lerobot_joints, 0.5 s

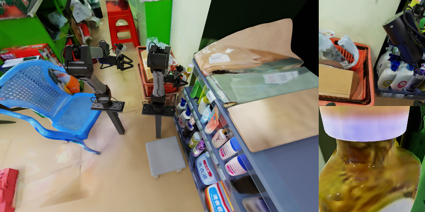R joints -2 88 16 20 75 50, 210 -336 74, 12 -97 -21, -99 -13 0, 38. L joints 6 72 39 -32 73 50, 244 40 165, 23 -93 -28, -92 -30 25, 76. Camera -498 -226 786, 56 6 -83, 10 -99 0
{"right_j1.pos": -2.2, "right_j2.pos": 87.6, "right_j3.pos": 16.5, "right_j4.pos": 20.5, "right_j5.pos": 75.1, "right_j6.pos": 50.3, "right_grip.pos": 42, "left_j1.pos": 6.5, "left_j2.pos": 72.5, "left_j3.pos": 38.6, "left_j4.pos": -31.6, "left_j5.pos": 73.0, "left_j6.pos": 50.1, "left_grip.pos": 83}

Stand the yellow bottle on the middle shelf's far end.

{"right_j1.pos": -4.5, "right_j2.pos": 89.5, "right_j3.pos": 15.8, "right_j4.pos": 25.7, "right_j5.pos": 76.1, "right_j6.pos": 47.2, "right_grip.pos": 35, "left_j1.pos": 6.5, "left_j2.pos": 72.5, "left_j3.pos": 38.6, "left_j4.pos": -31.6, "left_j5.pos": 73.0, "left_j6.pos": 50.1, "left_grip.pos": 83}
